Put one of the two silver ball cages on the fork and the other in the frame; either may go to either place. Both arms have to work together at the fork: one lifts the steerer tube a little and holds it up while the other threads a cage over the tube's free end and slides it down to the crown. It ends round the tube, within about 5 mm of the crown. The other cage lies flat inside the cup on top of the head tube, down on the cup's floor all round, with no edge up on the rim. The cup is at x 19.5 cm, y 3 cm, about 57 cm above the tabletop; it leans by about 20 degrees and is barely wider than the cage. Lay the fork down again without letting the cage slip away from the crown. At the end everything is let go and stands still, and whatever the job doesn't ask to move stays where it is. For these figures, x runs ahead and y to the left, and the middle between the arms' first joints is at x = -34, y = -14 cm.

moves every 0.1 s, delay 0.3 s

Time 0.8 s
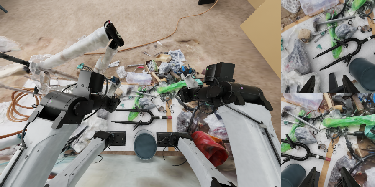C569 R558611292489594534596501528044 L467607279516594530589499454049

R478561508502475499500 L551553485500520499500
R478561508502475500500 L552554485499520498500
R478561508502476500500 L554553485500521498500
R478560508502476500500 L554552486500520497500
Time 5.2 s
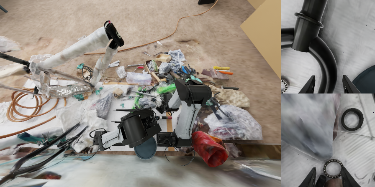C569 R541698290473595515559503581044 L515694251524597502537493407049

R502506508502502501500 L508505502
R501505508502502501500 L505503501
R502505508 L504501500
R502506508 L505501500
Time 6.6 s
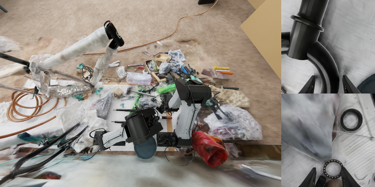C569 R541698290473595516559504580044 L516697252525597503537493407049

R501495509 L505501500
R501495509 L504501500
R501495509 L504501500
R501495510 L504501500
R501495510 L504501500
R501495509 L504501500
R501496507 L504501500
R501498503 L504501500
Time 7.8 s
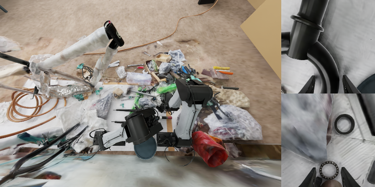C569 R541697292473594518561502580044 L516697252525597503537493407049

R501504501 L504501500
R501506501 L505501500
R501508499 L505501500
R501509496 L504501500
R501509494 L505501500
R501507495 L505501500
R501506496 L504501500
R501506497 L504501500
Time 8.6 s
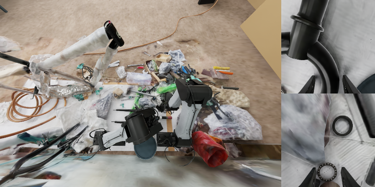C569 R541697293473594519561502579044 L516697252525597503537493407049

R501505497 L504501500
R501503498 L505501500
L504501500
L504501500
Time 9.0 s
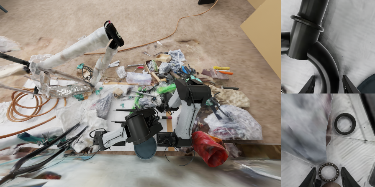C569 R541698292473595518561503579044 L516697252525597503537493407049

L504501500
L504501500
L505501500
R500500499500500500486 L504501500500501499460
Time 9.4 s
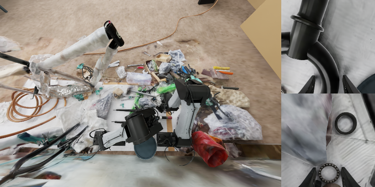C569 R541699292473594518561502579044 L516697252525597503537493407049

R500500499499500500486 L504500500500501499460
R500500499500500500493 L504500499499501499468
L504500500500500499468
L504500500500500499468
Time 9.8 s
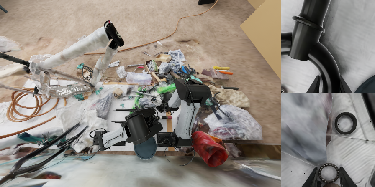C569 R541699292473594518561502579037 L516697252525597504537494407033

L504500500
R500500501500500500506 L504500500
L504500500
L504500500
L504500500
R500491500 L505493500500505497490
R499482501499501500500 L507486499500510494490
R501463504496507500500 L509480499499509489490
R502446507493513501500 L512473498498508485490
R510445501487522501500 L514467500497505482490
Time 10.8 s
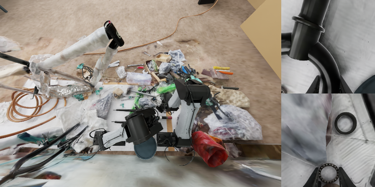C569 R541698292473595518561502579035 L516697252525597504535494407033

R517454492481528502500 L518464503496502481490
R523467481475533502500 L520462505497501480490
R527474475472536502500 L520462505498500481490
R526474475473537502500 L519461505499501481490
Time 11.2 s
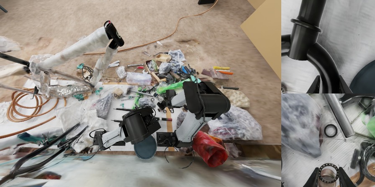C569 R542683297474595519570504572035 L514694250531595499528489404032

R525472479474537502500 L519461506499501481490
R525471481476537501500 L520467507500501483490
R524471482476537501500 L522472509503501485490
R523473482476537500500 L524476510505502486490
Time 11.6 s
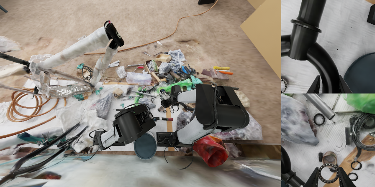C569 R550675293477597506589519541035 L513688249540592494527482406032

R521473482476537499500 L524476510505502487490
R520475483476536498500 L524476511505502487490
R519477482475536497500 L524477511505502487490
R518480480474536497500 L522479510505501488490
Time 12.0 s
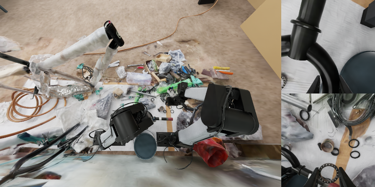C569 R558669290476597494597524502035 L513686248542590492528478406032

R517483479473537497500 L519483508504502490490
R516485477472537496500 L517487508504501492490
R515484478472536495500 L513491508504501494490
R513485477472536494500 L507496508504500497490
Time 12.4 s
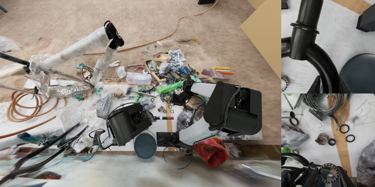C569 R565663288475596484592518465035 L515683249547588492526477406031

R512485477472535493500 L503499506503500499490
R510486475472535493500 L501501505
R509487475471535492500 L501501504
R507488474470534491500 L501501504
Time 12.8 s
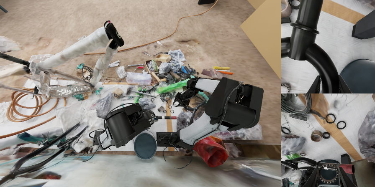C569 R569660286472592473574503432035 L518681250552585493524477406031

R506489474470534491500 L501501503
R505490473469533490500 L501500502
R505489473469533490500
R504489473469533490500
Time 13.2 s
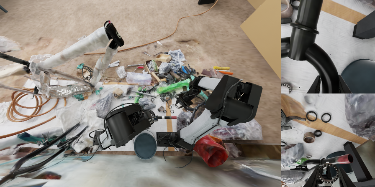C569 R572659282467587463547480414035 L518681251552585494524478405031

R503489473468533490500
R503488473468532490500
R503488473467532490500
R500489474470527491500
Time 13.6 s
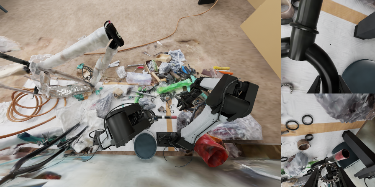C569 R574660277461580454515456411035 L518681251552585495524479405031

R497490475472523492500
R495488480478515495500
R495486484484508498500
R497485487488504500500
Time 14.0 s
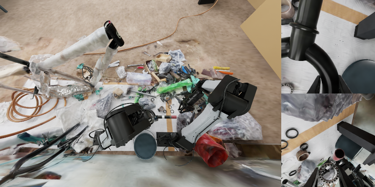C569 R575661273454573449484437424035 L518681251552585495524479405031

R497485488490502501500
R497485488491501502500
R497486488491501502500
R498487490492500502500
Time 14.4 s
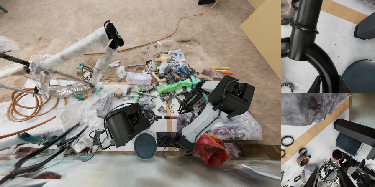C569 R574661272452570447474431432035 L518681251552585495524479405031

R498489492494500502500
R499492494496500502500
R498495496
R499498498
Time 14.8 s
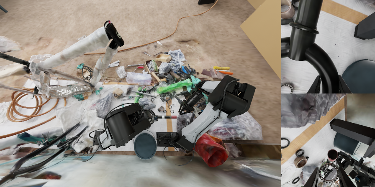C569 R574659270451567445474428436035 L518681251552585495524479405031

hold
hold
hold
hold
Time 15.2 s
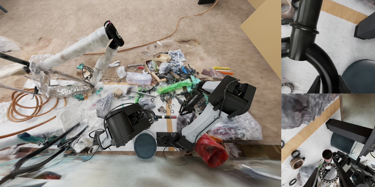C569 R574657269450565442475426438035 L518681251552585495524479405031

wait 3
R501506496503506505500
R502510491505511510500
R502514487507517515500
R500516487508517516500
R498513494508512512500
R495511497509510510500
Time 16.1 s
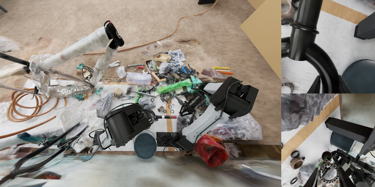C569 R575658266443562446474424440035 L518681251552585495524479405031

R495510499509509509500
R494510498508509509500
R496511497507509508500
R496508499506507505500
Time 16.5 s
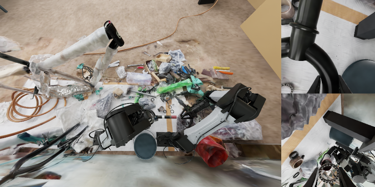C569 R576661262429556458475423441035 L519681251552585495524479405031

R494507501506506504500
R492506502506506504500
R490507502506506505500
R492506502505505504500
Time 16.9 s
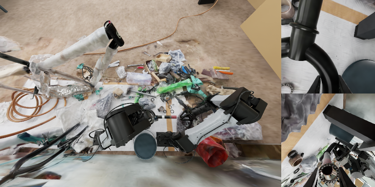C569 R575663261422552466475423441035 L519681251552585495524479405031

R495505503504503502500
R497503504504502501500
R498503503504502500500
R498503503503502500500
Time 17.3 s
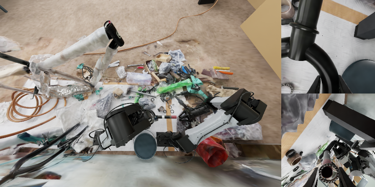C569 R573664260418549470476424440035 L519681251552585495524479405031

R498503503503501500500
R499502503
R499501502
hold
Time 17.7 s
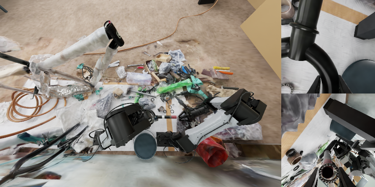C569 R573665261418549471476424439035 L519681251552585495524479405031

hold
hold
hold
R498499501
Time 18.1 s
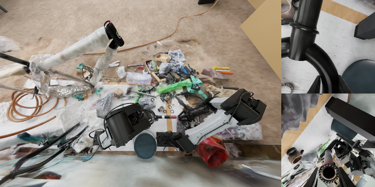C569 R572665261417550473475425438035 L519681251552585495524479405031

R496498502
R495498503
R495498504
R495498505
R494498505
R495499505
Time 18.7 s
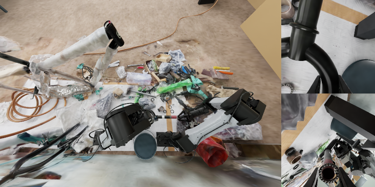C569 R571665261417549473476425438035 L519681251552585495524479405031

R493499505
R500500500500500500500
R500500500
hold
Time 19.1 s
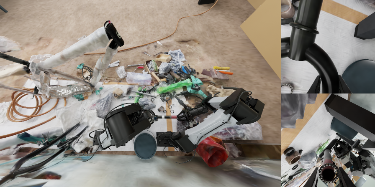C569 R570665261417549473476425438035 L518681251552585495524479405031

R498499499 L502500501
R499498500
R499497501
R499497502
R499496503
R500496502
R499496502
R500496501
R500496501
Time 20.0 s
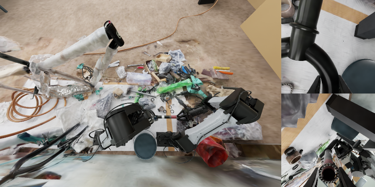C569 R570666262417549473476426437035 L518681251552585495524479405031

R500496501
R499496500
R498497499
R498497499
R499499500
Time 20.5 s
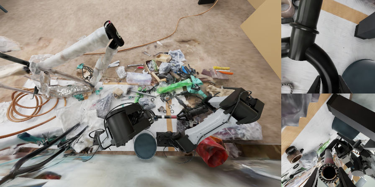C569 R571665262417550474476426437035 L518681251552585495524479405031

R499499500
hold
hold
hold
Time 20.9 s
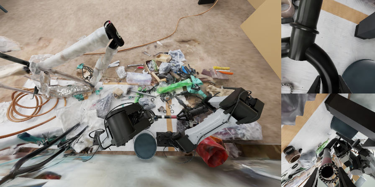C569 R570665262417548473477425438035 L518681251552585495524479405031

R500502500
R500502501
R501503501
R501504502
R501504501
R500503501
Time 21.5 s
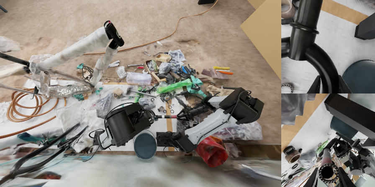C569 R570665262417548473477425438035 L519681251552585495524479405031

hold
hold
hold
R499502500
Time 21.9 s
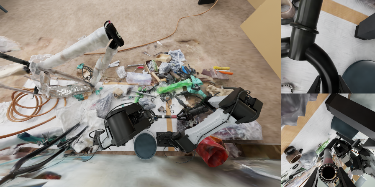C569 R570665262417548473477425438035 L519681251552585495524479405031

R497502500
R495503500
R493504500
R492505500
R491505500
R493505500
R493505501
R493505501
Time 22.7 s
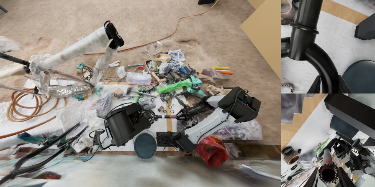C569 R568666263416547472478424439035 L519681251552585495524479405031

R494505501
R496504501
R499503501
R500503500
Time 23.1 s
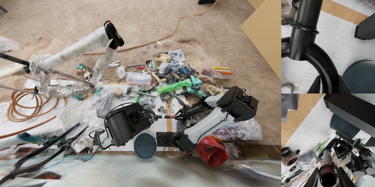C569 R566666262416547472478424439035 L519681251552585495524479405031

R500503500
R500503500
R501502501
R502502501
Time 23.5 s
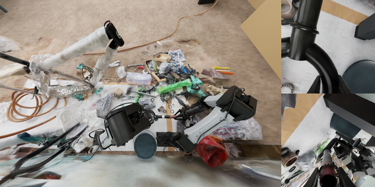C569 R565666262416547472478424439035 L519681251552585495524479405031

R502501501
R502500501
hold
hold
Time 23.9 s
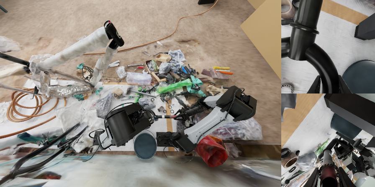C569 R565667262416547472477424439035 L519681251552585495524479405031

R499500501499494494509
R496501501497489490500
R494502501496484486500
R495503501495483484500
R496504499494484483500
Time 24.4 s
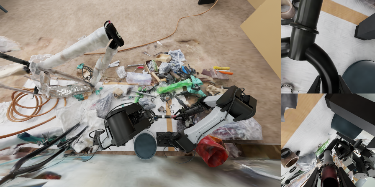C569 R564667263418549471477425439035 L519681251552585495524479405031

R496504499494485483500
R496504499494484483500
R496504500494484483500
R496504500493484483500
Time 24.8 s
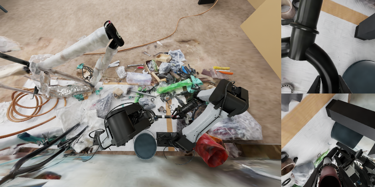C569 R561668263433558454478425437035 L519681252552585495524479405031

R494504499493484483500
R493504499493484484500
R494504500494484484500
R494504500494484483500
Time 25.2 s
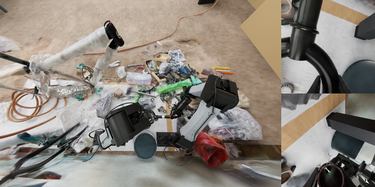C569 R558669262453565440478425437036 L519681251552585495524479405031

R494504500494484483500
R493505500494484483500
R491505500493485484500
R489506500492485484500
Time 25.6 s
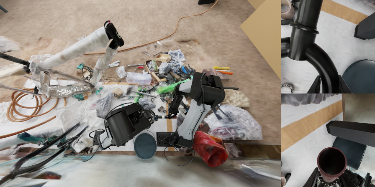C569 R555670262476567429478425437036 L519681251552585495524479405031

R489506499492485484500
R487506498493488486500
R486507498495491489500
R483508498497500496500
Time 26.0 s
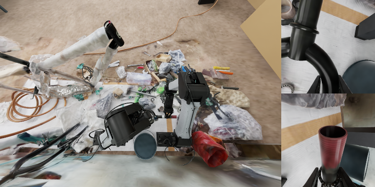C569 R551671263500565424479426436036 L519681252552585495524480405031

R482509498499507501500
R482509498500511505500
R486508498500508504500
R487508497500508504500
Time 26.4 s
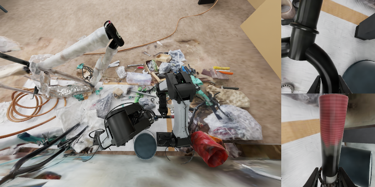C569 R546673263512563423479426436036 L519681252552585495524479405031

R488508497500507504500
R489508497500507504500
R490507497500506504500
R490507497500506504500
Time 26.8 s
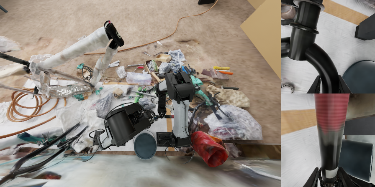C569 R541674263503564423477426437036 L519681252552585495524479405031

R490506497500506504500
R491506498501506504500
R494505499500504503500
R497504499500503501500
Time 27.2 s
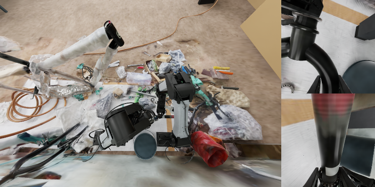C569 R538675263496565424477426437036 L519681252552585495524479405031

R498503500
R500503499
R500503499
R501503499
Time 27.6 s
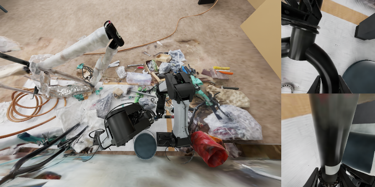C569 R536676263492566425477426437036 L519681252552585495524479405031

R500502499
R500502499
R500502499
R501502499
R501502499
R501502499
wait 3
